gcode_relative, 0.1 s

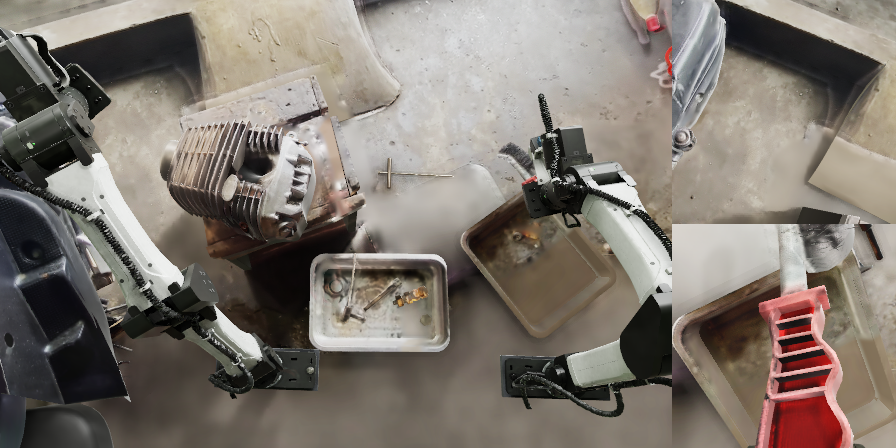R 350 -262 -47, 18 -16 -97, 23 -95 20, 35. L 416 558 233, 59 41 -70, 65 -75 11, 38. Camera 75 132 880, 22 3 -97, 3 -100 -2

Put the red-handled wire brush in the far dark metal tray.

T1 G91 G1 X-11.1 Y-22.1 Z-10.3 A3.3 B0.5 C1.3 S0.0
T2 G91 G1 X0.0 Y0.0 Z0.0 A0.0 B0.0 C0.0 S37.1
